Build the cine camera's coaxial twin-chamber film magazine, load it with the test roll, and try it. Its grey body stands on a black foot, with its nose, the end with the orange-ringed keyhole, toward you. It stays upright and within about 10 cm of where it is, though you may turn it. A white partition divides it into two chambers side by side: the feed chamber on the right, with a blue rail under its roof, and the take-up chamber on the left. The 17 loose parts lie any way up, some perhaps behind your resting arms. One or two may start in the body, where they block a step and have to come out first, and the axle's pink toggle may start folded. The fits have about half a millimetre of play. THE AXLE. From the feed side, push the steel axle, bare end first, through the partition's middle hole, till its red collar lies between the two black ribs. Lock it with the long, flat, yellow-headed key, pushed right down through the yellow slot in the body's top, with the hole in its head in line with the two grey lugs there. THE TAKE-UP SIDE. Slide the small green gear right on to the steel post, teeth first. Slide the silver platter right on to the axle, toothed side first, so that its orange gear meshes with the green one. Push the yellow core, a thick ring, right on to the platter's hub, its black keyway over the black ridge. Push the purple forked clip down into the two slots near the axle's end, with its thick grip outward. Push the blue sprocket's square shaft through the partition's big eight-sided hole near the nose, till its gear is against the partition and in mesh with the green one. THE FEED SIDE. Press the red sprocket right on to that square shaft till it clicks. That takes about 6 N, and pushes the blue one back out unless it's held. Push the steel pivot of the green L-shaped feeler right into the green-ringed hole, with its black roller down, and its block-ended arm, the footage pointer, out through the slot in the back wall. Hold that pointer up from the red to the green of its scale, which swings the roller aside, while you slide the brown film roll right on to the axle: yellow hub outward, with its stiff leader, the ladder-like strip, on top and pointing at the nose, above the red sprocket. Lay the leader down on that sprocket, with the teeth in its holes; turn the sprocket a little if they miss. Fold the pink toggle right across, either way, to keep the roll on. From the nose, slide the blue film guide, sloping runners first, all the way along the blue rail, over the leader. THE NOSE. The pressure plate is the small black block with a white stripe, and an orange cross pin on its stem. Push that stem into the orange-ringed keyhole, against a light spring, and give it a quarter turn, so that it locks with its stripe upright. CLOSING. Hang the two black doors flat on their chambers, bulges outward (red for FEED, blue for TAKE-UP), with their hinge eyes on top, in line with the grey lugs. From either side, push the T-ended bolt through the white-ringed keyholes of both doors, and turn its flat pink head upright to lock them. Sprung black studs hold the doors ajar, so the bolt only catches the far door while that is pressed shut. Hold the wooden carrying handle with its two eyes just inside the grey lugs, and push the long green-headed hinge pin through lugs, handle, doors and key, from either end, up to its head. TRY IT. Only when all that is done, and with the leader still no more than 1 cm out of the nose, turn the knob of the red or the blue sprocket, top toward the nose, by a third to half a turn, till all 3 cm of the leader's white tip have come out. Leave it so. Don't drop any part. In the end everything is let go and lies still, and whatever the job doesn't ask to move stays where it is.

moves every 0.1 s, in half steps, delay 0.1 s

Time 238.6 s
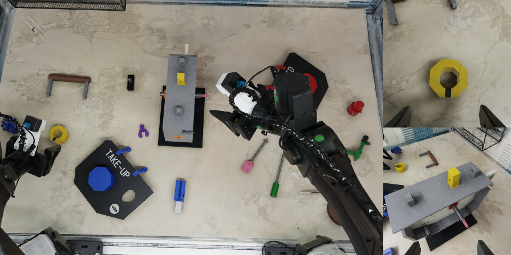C572 R515691322428551547553497585057 L404743311525575561592501462065

L515498506508506492500
L515498506508506492500
L514498504506504493500
L509496505505502495500
